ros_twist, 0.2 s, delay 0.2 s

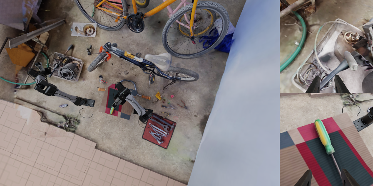R 67 -73 368, -50 44 -75, 51 85 15, 51. L 301 789 163, 68 26 -69, 44 -90 10, 26. Camera 99 -269 1445, 8 1 -100, 17 -99 1

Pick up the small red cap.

right_twist: {linear: {x: 0.123, y: -0.172, z: 0.004}, angular: {x: -0.31, y: -0.21, z: -1.13}}
right_gripper: {position: 0.051}
left_twist: {linear: {x: 0.008, y: 0.021, z: 0.034}, angular: {x: 0.04, y: -0.06, z: 0.03}}
left_gripper: {position: 0.027}
